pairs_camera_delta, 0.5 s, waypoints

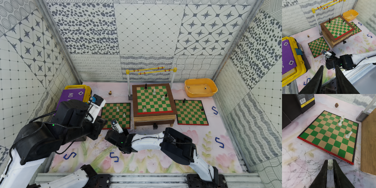R -142 235 884, -29 -16 94, 89 -41 20, 12. L -161 108 564, 34 -4 94, 87 39 -30, 27. Camera 879, 1 -63 -78

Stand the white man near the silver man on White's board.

R: position x=-95 y=-33 z=+21 rotation rx=+17.0 ry=-10.8 rz=+11.3 grip=-12 | L: position x=+0 y=+0 z=+0 grip=+1
